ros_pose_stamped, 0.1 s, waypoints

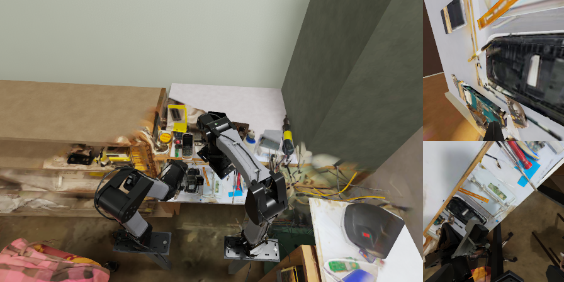R 248 -52 219, -1 0 -100, -73 -69 1, 92. L 308 100 42, 70 -8 -71, -71 6 -70, 0. Camera -174 -40 1029, 56 1 -83, 6 -100 3
right_pose: {position: {x: 0.2479, y: -0.0520, z: 0.2191}, orientation: {x: 0.918, y: -0.397, z: -0.003, w: 0.002}}
right_gripper: {position: 0.0920}
left_pose: {position: {x: 0.3076, y: 0.1003, z: 0.0417}, orientation: {x: -0.624, y: 0.684, z: -0.285, w: 0.249}}
left_gripper: {position: 0.0000}

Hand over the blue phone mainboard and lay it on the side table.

right_pose: {position: {x: 0.2482, y: -0.0526, z: 0.2192}, orientation: {x: 0.918, y: -0.397, z: -0.001, w: 0.004}}
left_pose: {position: {x: 0.3078, y: 0.1000, z: 0.0362}, orientation: {x: -0.615, y: 0.691, z: -0.280, w: 0.255}}
